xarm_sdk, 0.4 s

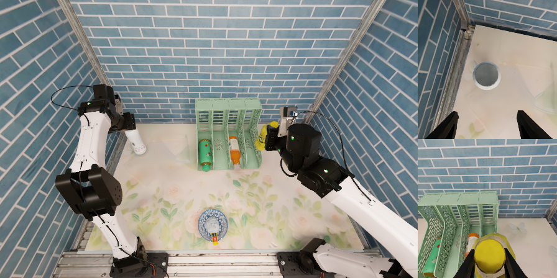R 364 -175 358, 96 3 -28, 3 -100 0, 32. L 474 417 251, 52 13 -84, 24 -97 -1, 69. Camera -53 61 800, 64 -1 -77, -1 -100 1
right.set_servo_cartesian([364.4, -175.0, 357.7, -179.2, -73.7, 0.7])
right.set_gripper_position(300)
left.set_servo_cartesian([473.7, 416.9, 250.5, -179.6, -32.6, 13.6])
left.set_gripper_position(640)

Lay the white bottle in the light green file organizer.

right.set_servo_cartesian([364.5, -174.0, 352.7, -180.5, -72.7, 2.3])
right.set_gripper_position(113)
left.set_servo_cartesian([484.3, 421.7, 262.9, -179.6, -35.8, 13.3])
left.set_gripper_position(631)
